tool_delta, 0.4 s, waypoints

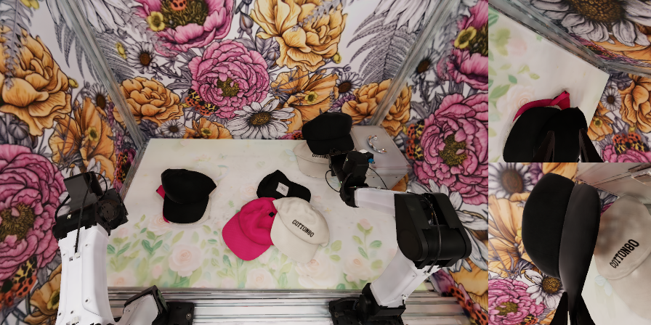R 355 619 579, 4 22 97, 26 94 -22, 8. L -386 585 320, -30 77 56, -36 -64 68, 26. Camera 795, 0 76 64, 100 0 0

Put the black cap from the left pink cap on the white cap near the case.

R485555521500500500492 L500501499500499500501
